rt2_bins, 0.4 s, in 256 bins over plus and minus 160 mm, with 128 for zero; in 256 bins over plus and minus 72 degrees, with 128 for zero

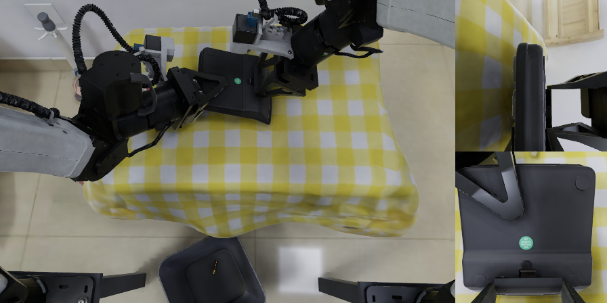R 362 -51 68, -2 59 -81, 100 1 -2, 55. L 347 26 64, 54 -78 -33, 2 -38 92, 20. Camera 64 -8 544, 33 3 -94, 3 -100 -2

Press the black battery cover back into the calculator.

0 127 127 132 131 128 128 82 128 128 128 128 128 128 255
